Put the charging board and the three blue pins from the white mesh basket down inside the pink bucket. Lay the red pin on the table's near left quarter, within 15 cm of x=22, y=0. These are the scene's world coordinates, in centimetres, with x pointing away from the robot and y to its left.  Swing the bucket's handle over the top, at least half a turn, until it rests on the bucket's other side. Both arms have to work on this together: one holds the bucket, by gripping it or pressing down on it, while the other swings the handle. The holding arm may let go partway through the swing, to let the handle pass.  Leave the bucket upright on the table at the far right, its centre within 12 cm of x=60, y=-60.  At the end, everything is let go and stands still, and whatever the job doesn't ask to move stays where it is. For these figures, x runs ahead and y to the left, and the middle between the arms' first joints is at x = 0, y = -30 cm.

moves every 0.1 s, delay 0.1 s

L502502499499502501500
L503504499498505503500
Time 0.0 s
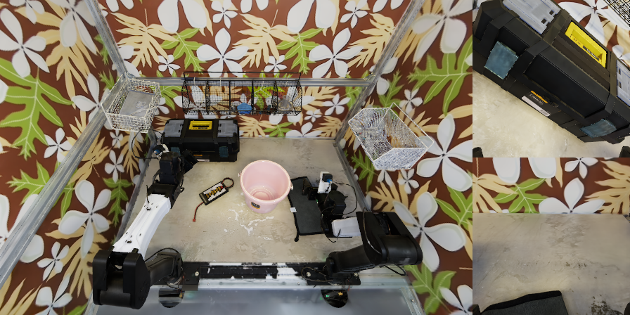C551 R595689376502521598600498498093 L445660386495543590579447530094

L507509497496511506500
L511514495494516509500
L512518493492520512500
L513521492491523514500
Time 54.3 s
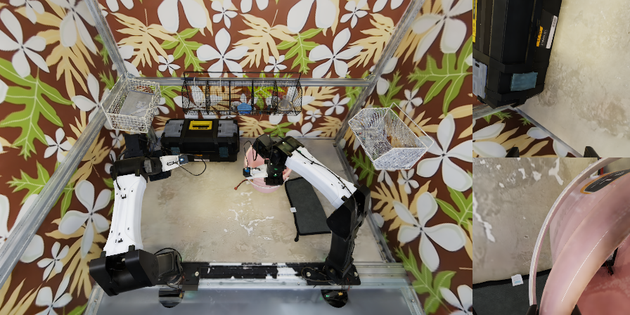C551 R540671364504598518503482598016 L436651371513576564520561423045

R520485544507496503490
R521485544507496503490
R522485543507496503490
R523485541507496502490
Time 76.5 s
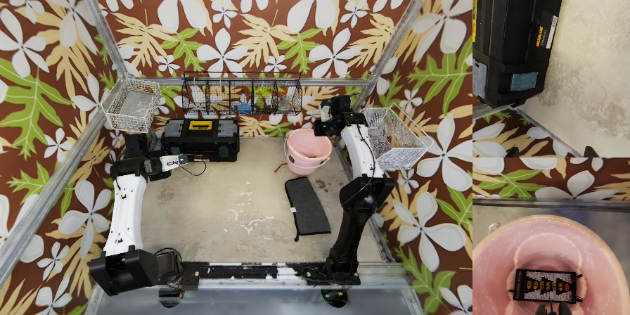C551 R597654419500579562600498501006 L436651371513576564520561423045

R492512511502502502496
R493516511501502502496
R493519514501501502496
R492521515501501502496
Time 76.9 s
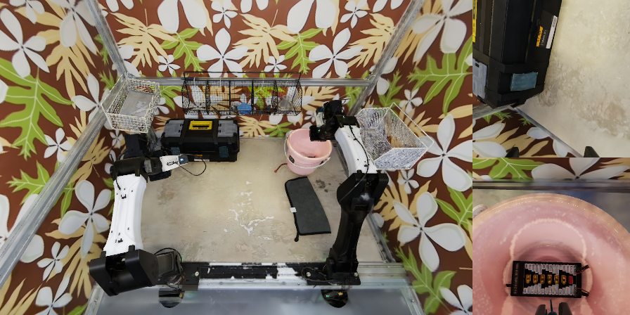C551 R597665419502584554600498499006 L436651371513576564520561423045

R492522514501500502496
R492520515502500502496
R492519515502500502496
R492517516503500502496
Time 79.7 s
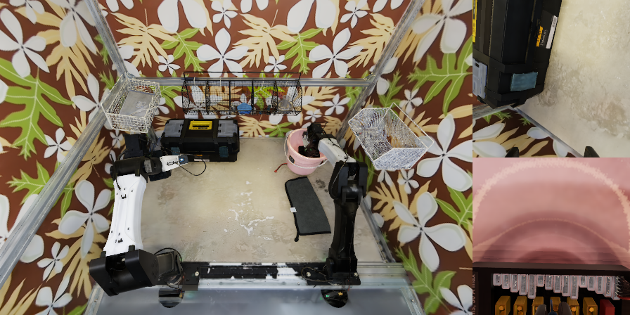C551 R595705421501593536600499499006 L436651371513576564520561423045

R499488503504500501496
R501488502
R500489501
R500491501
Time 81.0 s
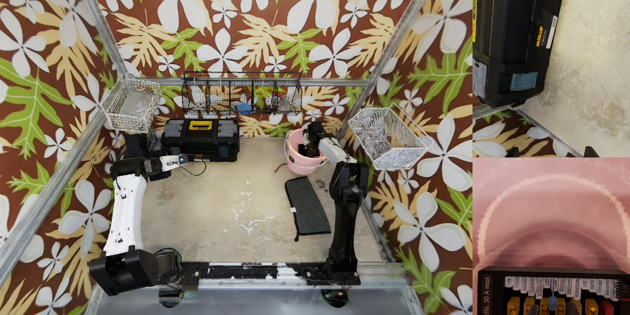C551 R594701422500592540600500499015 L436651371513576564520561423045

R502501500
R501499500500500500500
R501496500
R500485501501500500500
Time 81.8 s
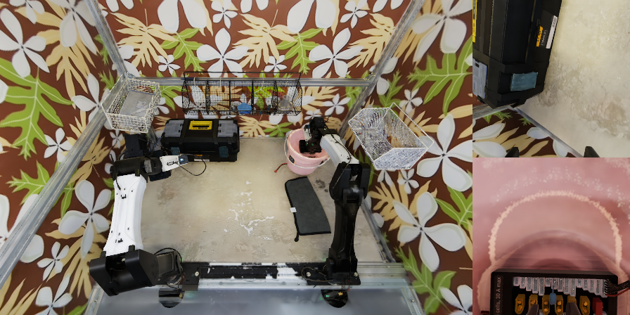C551 R594694424500590543600500499015 L436651371513576564520561423045

R500453498506500500500
R501451496508500500500
R501451495509500499500
R501451494509500499500
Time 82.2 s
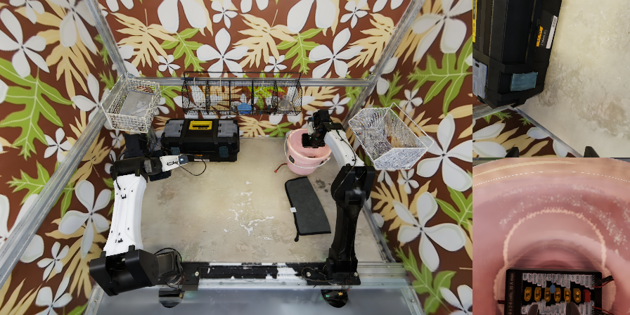C551 R594681424500587549600500499015 L436651371513576564520561423045

R501451495510500500500
R502451496510500500500
R501451496510500500500
R501450496511500500500
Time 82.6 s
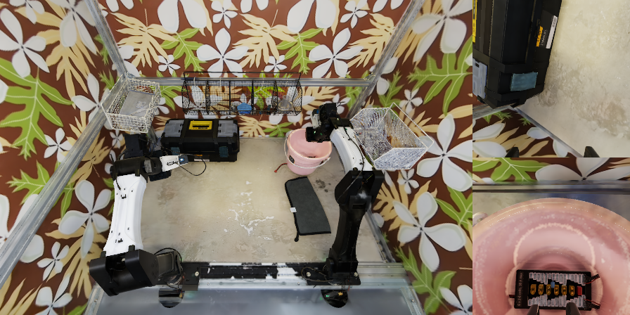C551 R594666423500582557600500499015 L436651371513576564520561423045

R501450496511500499500
R504453495510500500500
R507455495510500500500
R513462493509501501500
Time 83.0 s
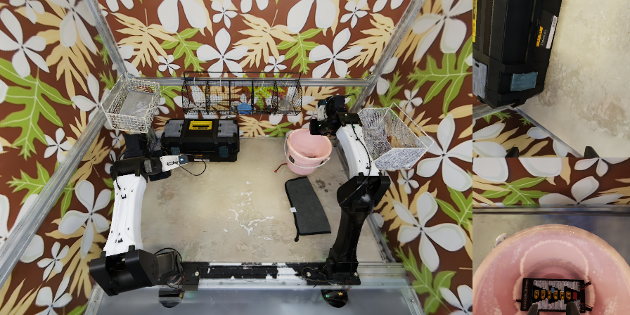C551 R594652422500576565600500499015 L436651371513576564520561423045

R520468492508502501500
R528473492507502502500
R532478493507501502500
R536484492506501503500
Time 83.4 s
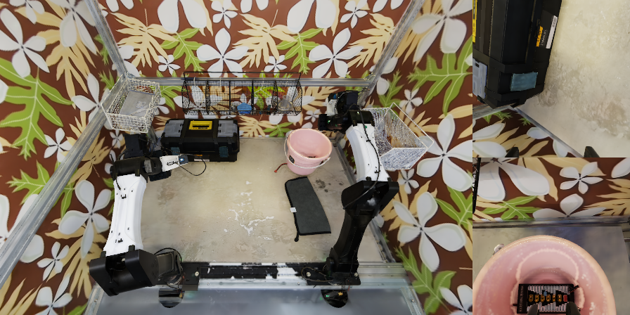C551 R601642420502571570600502495015 L436651371513576564520561423045

R538489492505500503500
R538493493505500504500
R538494495505500504500
R538494495506500504500
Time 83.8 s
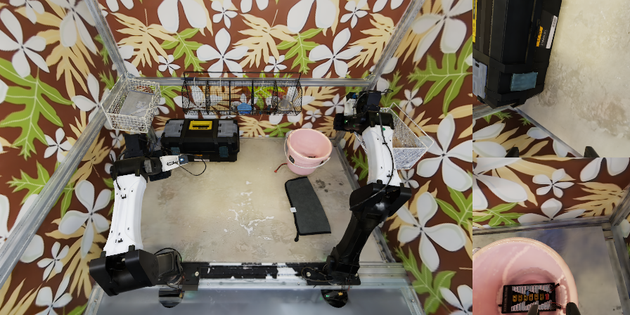C551 R615639416503569572599506491015 L436651371513576564520561423045

R537492495506499504500
R538492494506499504500
R537490495507499503500
R536491496507498503500
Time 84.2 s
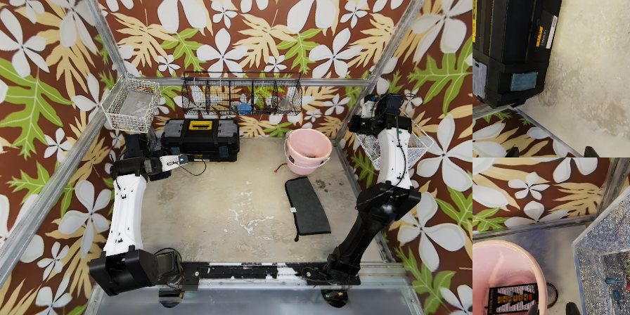C551 R629638412503567574598511486015 L436651371513576564520561423045

R533492497507498503500
R521493501506497502500
R517502504504496501500
R515510506503494501500
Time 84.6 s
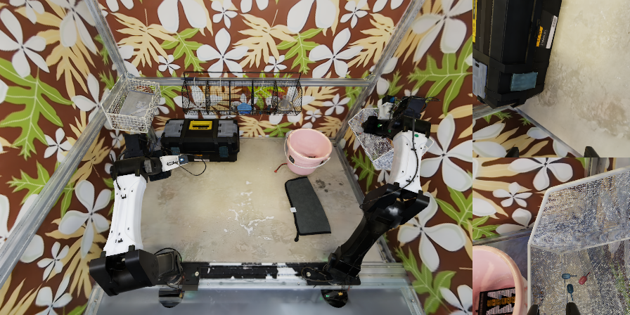C551 R640636408503564577598515484015 L436651371513576564520561423045

R513513507502495501500
R513519508501495501500
R509524510499495501500
R506528511498494501500
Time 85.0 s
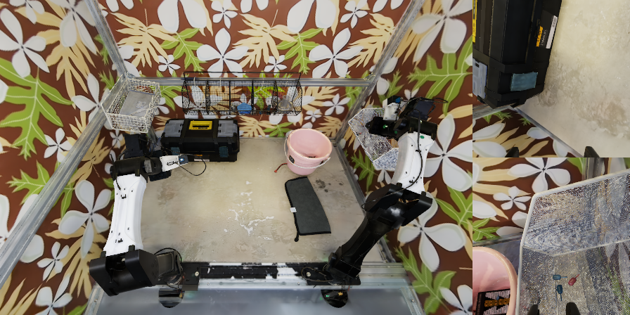C551 R643635408500562578598515487015 L436651371513576564520561423045

R507528510498495501500
R507526509499496501500
R507524508499496501500
R506522509500496500500
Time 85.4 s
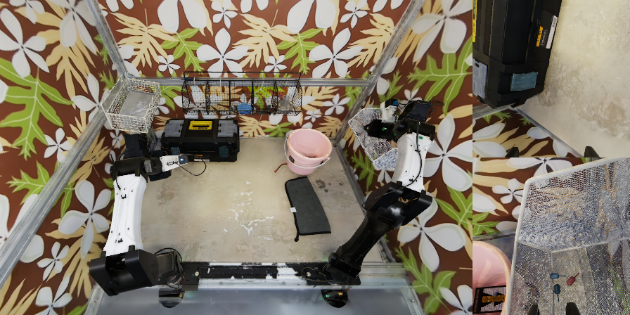C551 R643639408498564577598516490015 L436651371513576564520561423045

R505521509500495500500
R505522509499496500500
R505519508499496500500
R505518508
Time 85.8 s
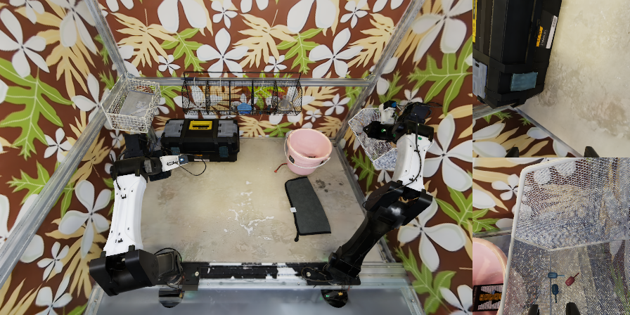C551 R644641409496564577598515492015 L436651371513576564520561423045

R505517507
R505515507
R504515507
R504514506
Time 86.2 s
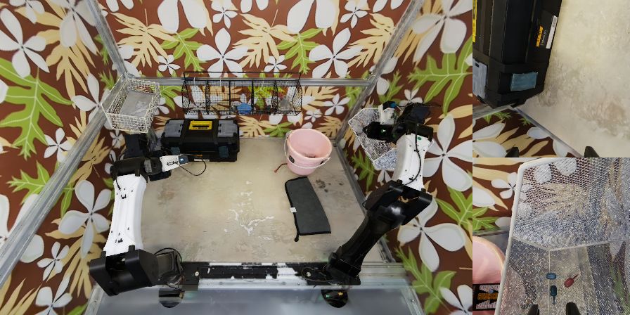C551 R644643409495564577599515493015 L436651371513576564520561423045

R502510504
R500504502
hold
hold
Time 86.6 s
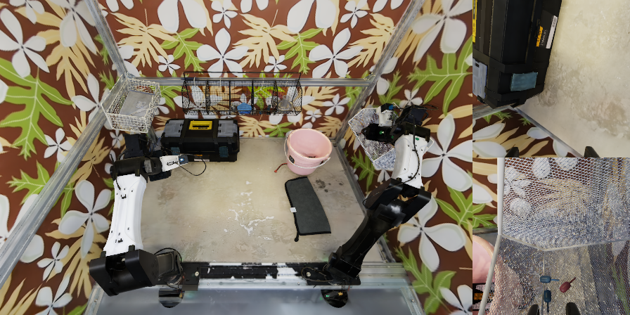C551 R645646410494565576599516494015 L436651371513576564520561423045

R500498499
R500498499
R499498499
R500498499
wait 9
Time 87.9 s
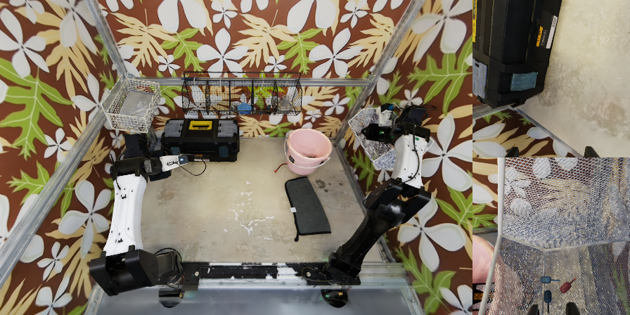C551 R645646410494565576599516495015 L436651371513576564520561423045

hold
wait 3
R499503501500498500500
R499506503499496500500
R499511505497493500500
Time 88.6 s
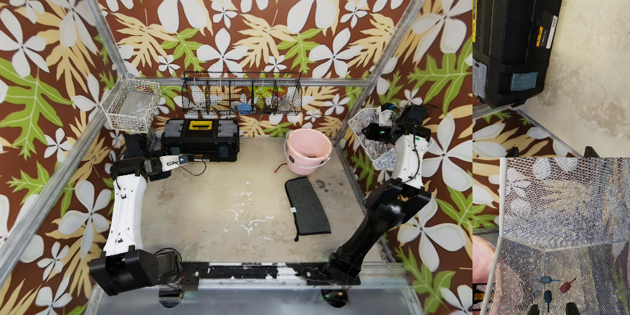C551 R645646410494564576599516495015 L436651371513576564520561423045

R498517507496491500500
R498523505495492501500
R496526501495494502500
R496521499497496502500
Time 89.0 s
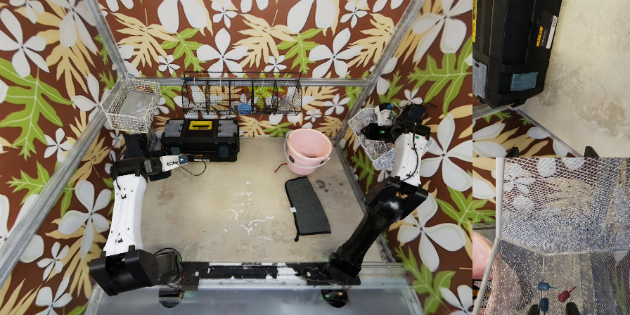C551 R645648412490566575599515501015 L436651371513576564520561423045

R497517500498497501500
R498514500499497501500
R498505502
R498504504501496500500
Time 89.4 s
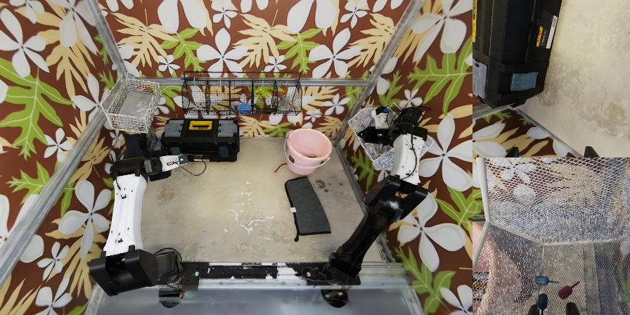C551 R645652412487568572599516502015 L436651371513576564520561423045

R497505505501495500500
R497505507500494500500
R497507508500493501500
R497509507499494501500
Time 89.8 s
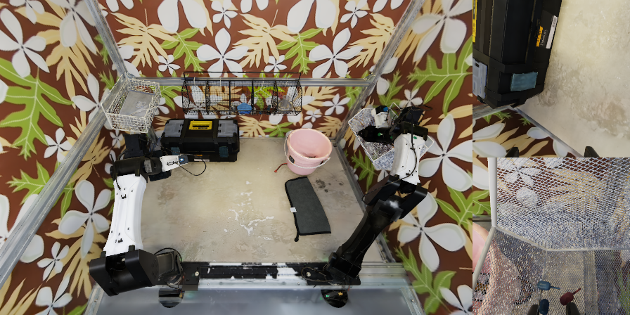C551 R645651413486566574599514506015 L436651371513576564520561423045

R496511504498494502500
R496510502498496502500
R496508501498497502500
R497508500498498502500
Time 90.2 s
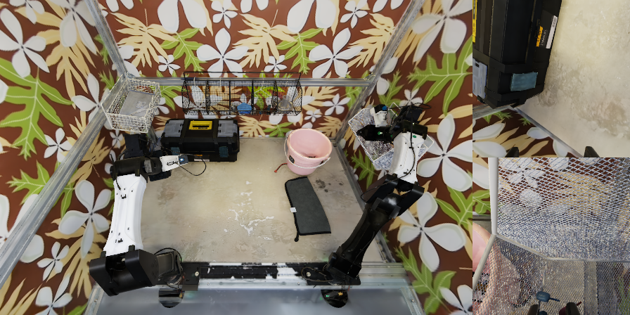C551 R645652415483566573598514510015 L436651371513576564520561423045

R498508500498498502500
R498508501
R498508501
R499506500
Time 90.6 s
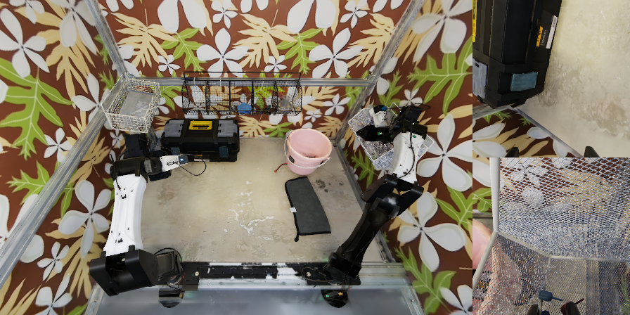C551 R644652415481566572598515511015 L436651371513576564520561423045

R499504500
R500504500
R500504500
R500503500
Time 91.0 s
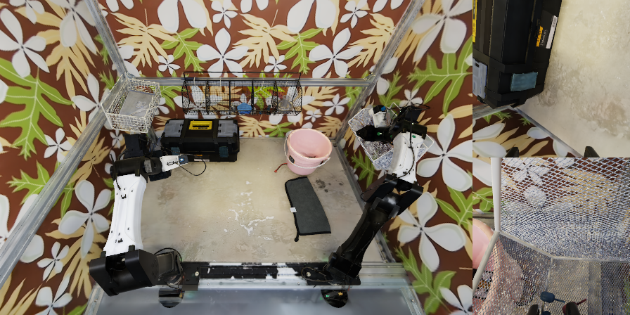C551 R644653415480566572598516512015 L436651371513576564520561423045

R501503499
R501503499
R501503499
R501503499
R501503499
R501503499
R501503499
R501503499
R501503500
R501503500
R500503500
R501502500
R501503500
R500502500
R500502500499501500485
R500502500499500500485
R501503499
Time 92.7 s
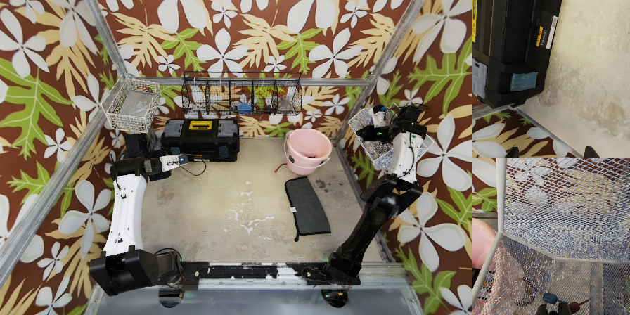C551 R644652415479566572598516513003 L436651371513576564520561423045

R501504499
R501504499
R501504499
R501504499
R501503499
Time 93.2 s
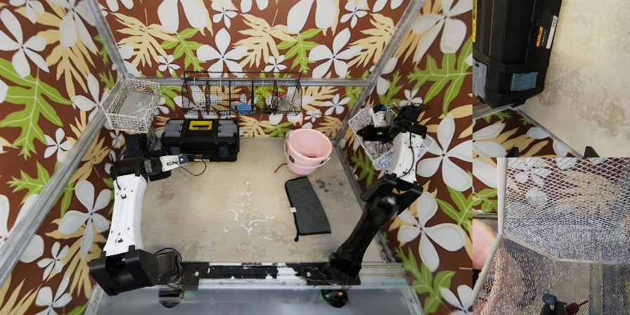C551 R644652415479566573598516513000 L436651371513576564520561423045

R501503499
R501503499
R501503499
R501503499
R501503499
R501503499
R501500499500501500500
R501496500501501501500
R501489497502505501514
R502482494503509501514
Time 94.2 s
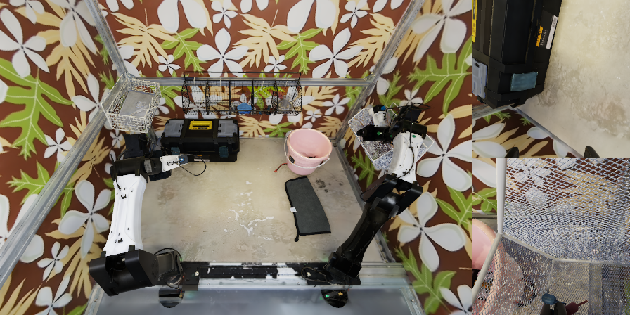C551 R644652415480566572598516513001 L436651371513576564520561423045

R502476489503515501512
R499469484504519502500
R498468486504517501500
R499467489506514500500
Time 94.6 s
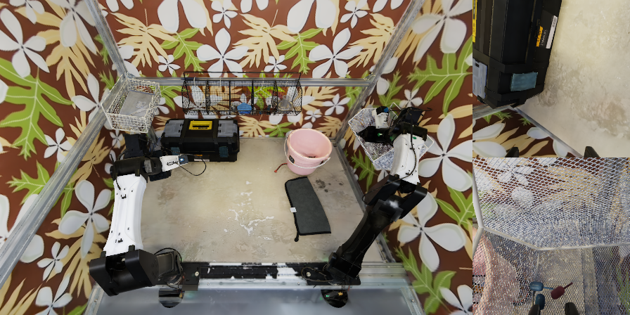C551 R646652412490568573599516499014 L436651371513576564520561423045

R498470496508507500500
R495472498509501500500
R494473499509498500500
R492474500508497500500
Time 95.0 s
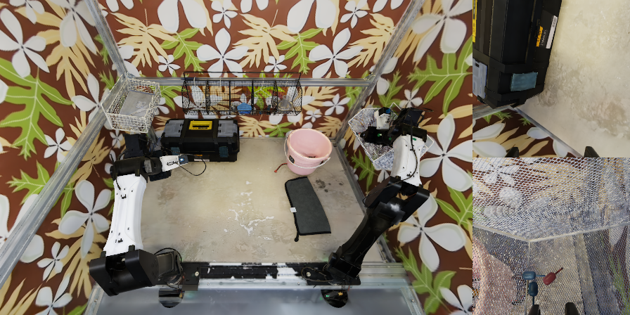C551 R647652410496569572598516491014 L436651371513576564520561423045

R492474500508497500500
R493474500508497500500
R493474500508497500500
R493474500508497500500
R493474500508497500500
R493474500508497500500
R493475500508498499500
R494476500508498499500
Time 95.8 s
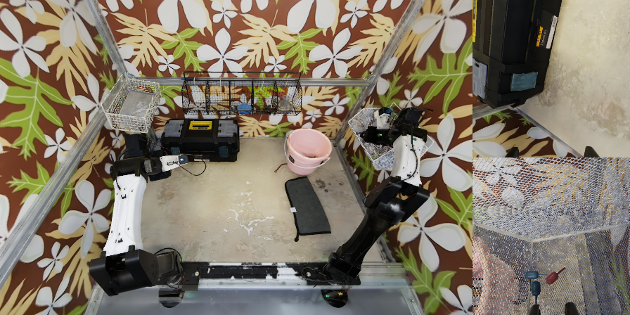C551 R646651410494568573598517492014 L436651371513576564520561423045

R496481501506499499500
R499488503505499499500
R502498504
R502501504
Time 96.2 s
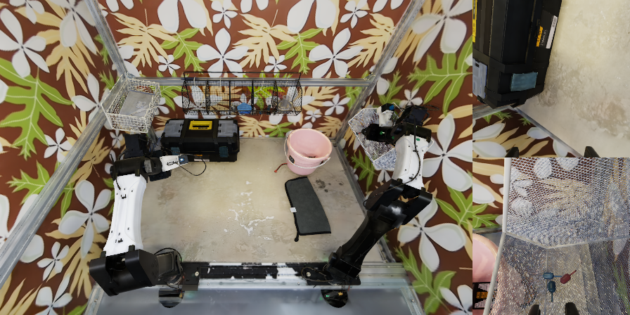C551 R645645410493564577599516495014 L436651371513576564520561423045

R502503502
R502504501
R502505501
R501505500
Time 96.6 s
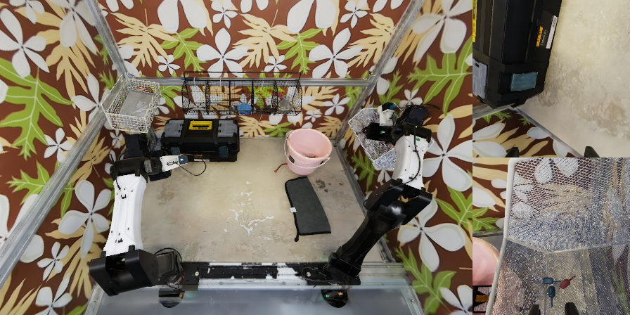C551 R645645410494563578599516495014 L436651371513576564520561423045

R501505500
R501505500
R501504500
R501503500
R501503500
R501503500
R501503501
R501503500
R501503501
R500505502498499500500
R500508504497497500500
R499511506496494499500
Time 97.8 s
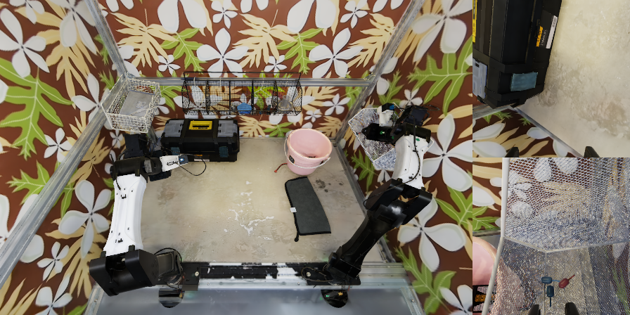C551 R645646411493564577598517495014 L436651371513576564520561423045

R498511508496490499500
R496509505497490499500
R494509501498491499500
R493509497499494500500
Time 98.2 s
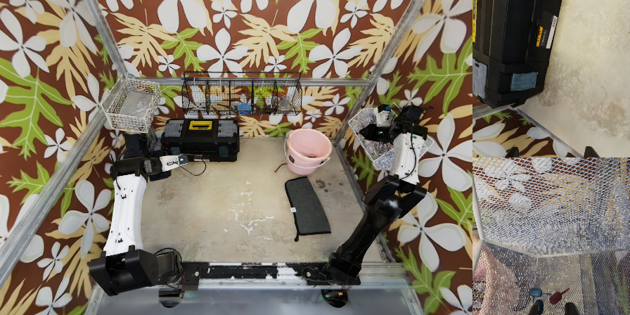C551 R646651414490567574599516499014 L436651371513576564520561423045

R494506497500495499500
R495503497500496499500
R495504495499497500500
R495504495
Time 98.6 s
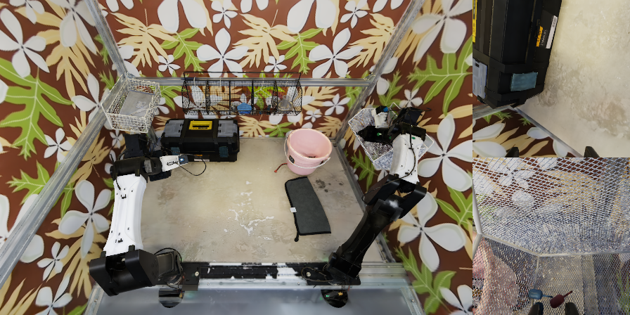C551 R646653414487566574599516503014 L436651371513576564520561423045

R494504496498497500500
R494505498497496500500
R494505500497494500500
R493505502497492500500
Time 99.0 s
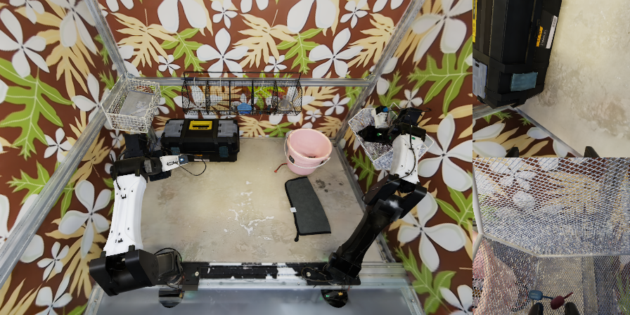C551 R646653415487566574599515504014 L436651371513576564520561423045

R493505502497492501500
R492505501497493501500
R492504498497495501500
R492504497498496501500
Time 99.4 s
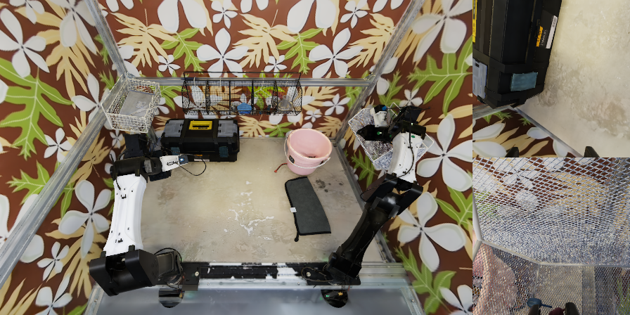C551 R646653416484566573599514508014 L436651371513576564520561423045

R492504496498497502500
R493504496498497502500
R493504497498497502500
R493504496498497502500
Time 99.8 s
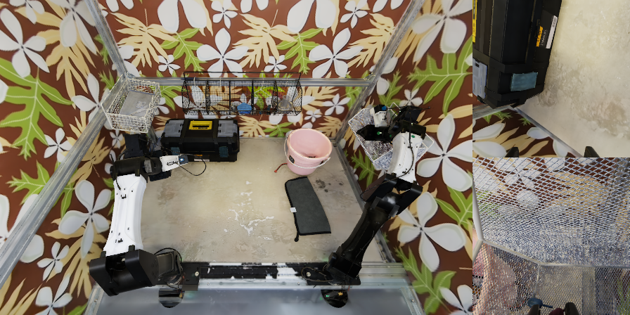C551 R646653416483566573599514509014 L436651371513576564520561423045

R493504497498497502500
R495504497498498501500
R496504497
R497504498
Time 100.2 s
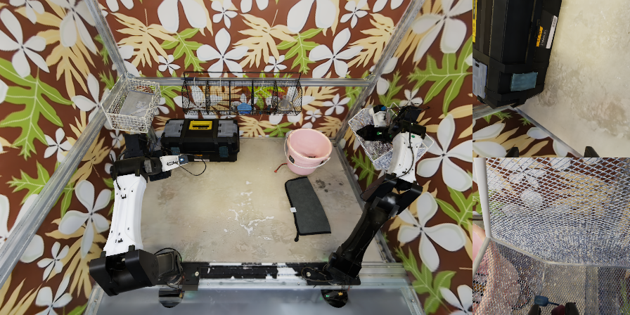C551 R645653416481566573598515512014 L436651371513576564520561423045

R497504498
R498504498
R499503498
R499503498
R500503498
R500503498
R500503498
R499503498
R499503498
R500503498498501501486
R500503498498501501486
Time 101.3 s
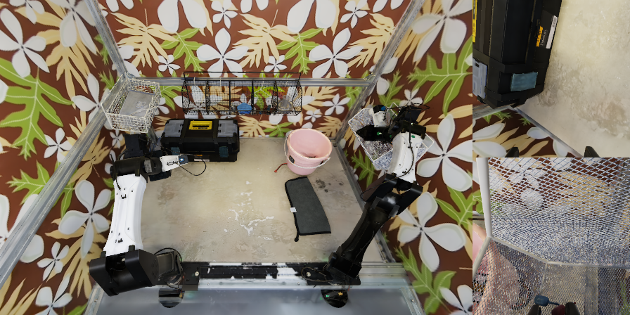C551 R645653416481566573598515512009 L436651371513576564520561423045

R500502499
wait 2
R501501499
R501501499
R501501499
R501502499
R501501499
R501501499
R501501499
R501502499
R501501499
R501498499500500500500
R501494499501500501500
R501487497502504501514
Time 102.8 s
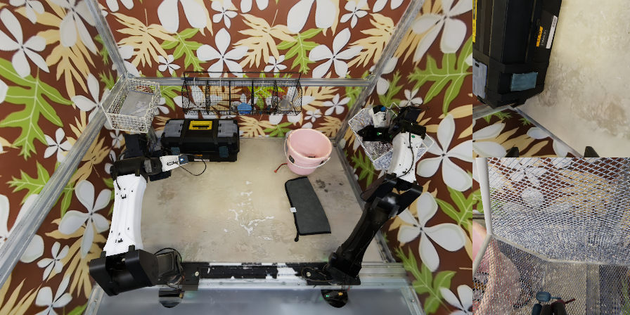C551 R645653416481566572598516512000 L436651371513576564520561423045

R502480496504508500514
R504474494505515499511
R509469491506521497500
R510469494507519496500
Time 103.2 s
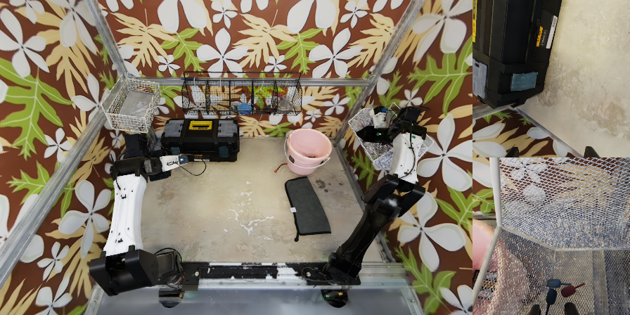C551 R643653412483568572598520504013 L436651371513576564520561423045

R512469499509515495500
R512472507511508494500
R510474510512503493500
R509474510511500493500
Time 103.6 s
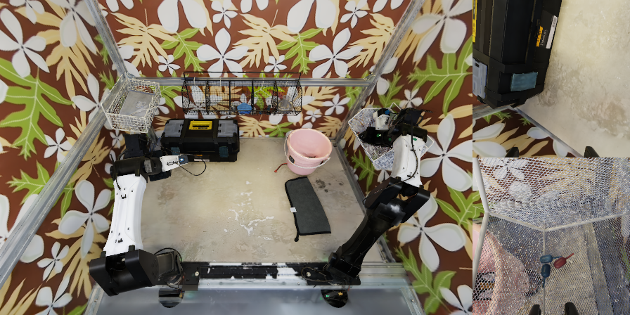C551 R643652408491570571597522491013 L436651371513576564520561423045

R508475510511499493500
R507475510511499493500
R507475511511499493500
R507475511511499493500
R507475511511499493500
R507476511511499493500
R506476510510499493500
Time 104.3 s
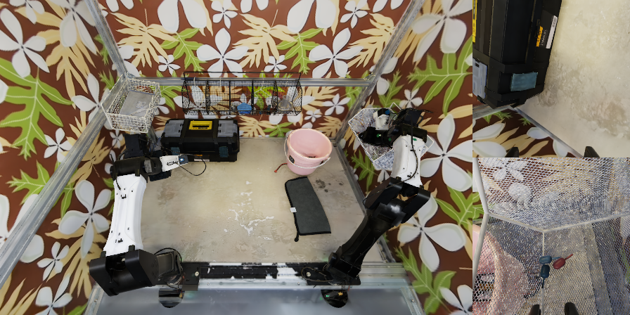C551 R644652409492570571597521491013 L436651371513576564520561423045

R505478509509499494500
R504481506508499495500
R502483504506499497500
R501486502505499498500
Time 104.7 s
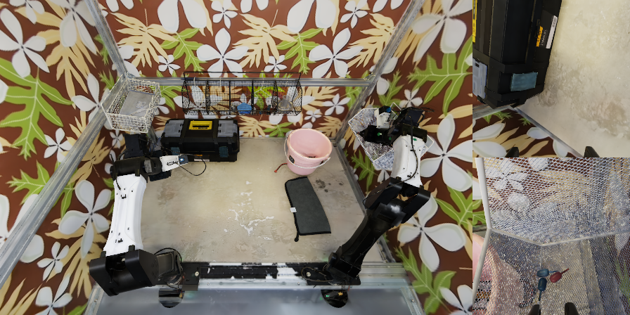C551 R645649411494566575598518493013 L436651371513576564520561423045

R500491501
R500495500
hold
hold
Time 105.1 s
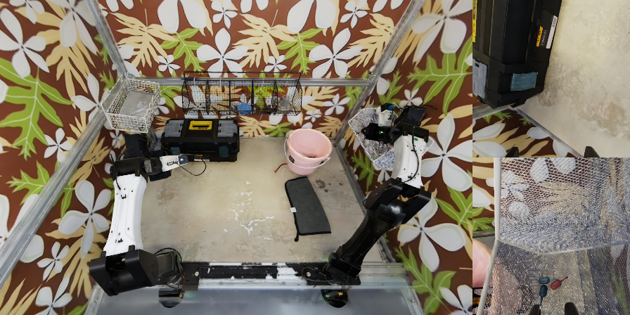C551 R645646411495563577599516494013 L436651371513576564520561423045

hold
R498502499
R499502500
R499503499
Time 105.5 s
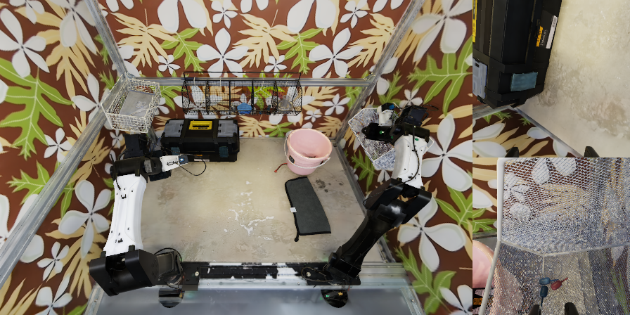C551 R645646411494563578599516494013 L436651371513576564520561423045

R499503499
R499503499
R500503499
R500503499
R499503499
R500503499
R500503500
R500503501499500500507
R501504502499499500507
R501505506499498500505
R502507510500496500500
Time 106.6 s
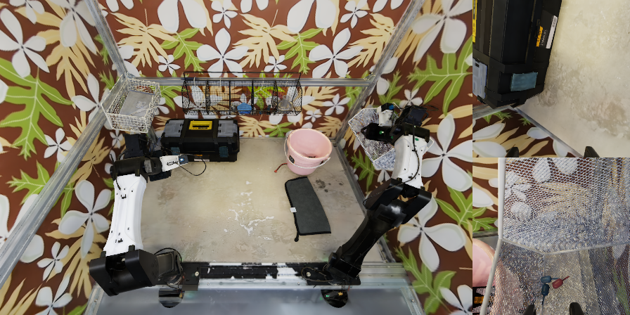C551 R645646411494563577599516494020 L436651371513576564520561423045

R504510514500495500500
R505519517499494501500
R505524517497494501500
R504524516497494501500
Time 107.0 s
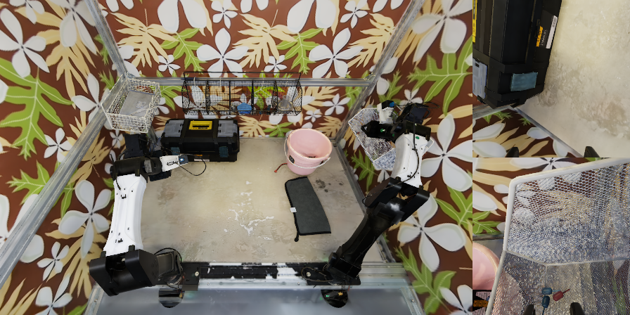C551 R646644414492561579599515499021 L436651371513576564520561423045

R502519511497495501500
R501519508497495501500
R501519507497496501500
R502519507497497501500
